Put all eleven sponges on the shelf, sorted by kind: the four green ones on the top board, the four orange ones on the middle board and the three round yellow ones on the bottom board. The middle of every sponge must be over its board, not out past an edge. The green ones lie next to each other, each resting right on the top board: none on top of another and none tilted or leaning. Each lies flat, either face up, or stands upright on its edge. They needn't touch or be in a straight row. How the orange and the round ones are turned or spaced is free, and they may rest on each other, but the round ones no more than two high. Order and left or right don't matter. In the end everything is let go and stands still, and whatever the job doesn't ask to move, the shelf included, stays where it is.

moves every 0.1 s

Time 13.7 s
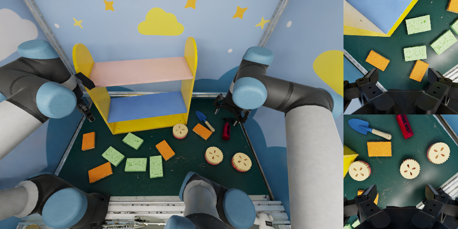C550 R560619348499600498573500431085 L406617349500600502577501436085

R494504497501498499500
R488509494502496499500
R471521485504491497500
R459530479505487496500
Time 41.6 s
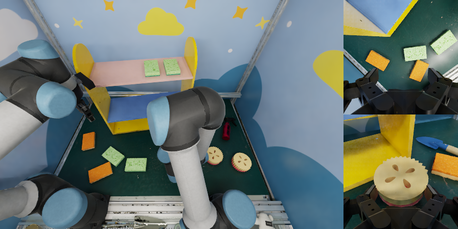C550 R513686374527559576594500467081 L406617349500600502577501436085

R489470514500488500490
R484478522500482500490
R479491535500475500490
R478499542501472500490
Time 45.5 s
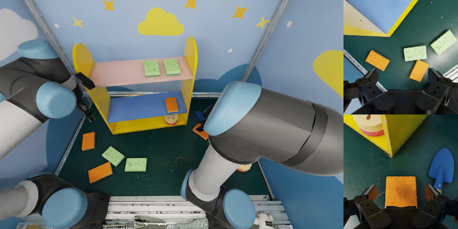C550 R549682383464587534568500573085 L406617349500600502577501436085

hold
R499505501
R498511502
R497519503
R496523502
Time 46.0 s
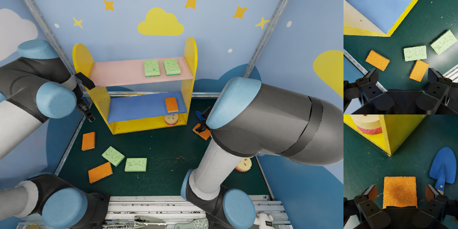C550 R548685384464587534568500573085 L406617349500600502577501436085

R496523502
R496520501
R497514501
R497509500
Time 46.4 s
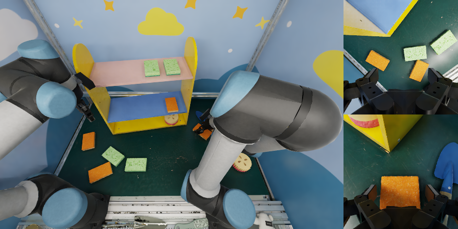C550 R547692385464587534568500573085 L406617349500600502577501436085

R498505499500500500460
R499503499500500500460
R499502499500500501460
R499501499499500501460
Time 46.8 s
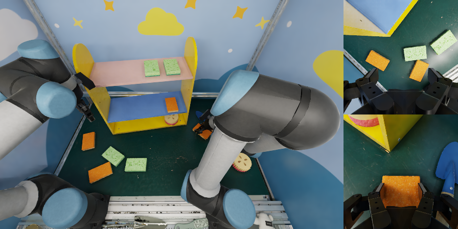C550 R547693385463587534568500573056 L406617349500600502577501436085

R499501499499500500460
R500501499500500500460
R500500500500500500460
hold
